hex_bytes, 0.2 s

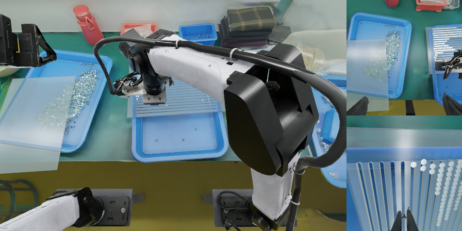R -65 498 282, -11 99 12, -7 -13 99, 5. L -274 241 226, 0 87 49, 100 -1 1, 92. Camera 552, 0 91 40, 100 0 0

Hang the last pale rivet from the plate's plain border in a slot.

8068067FC800800800FC9800800800800800800000
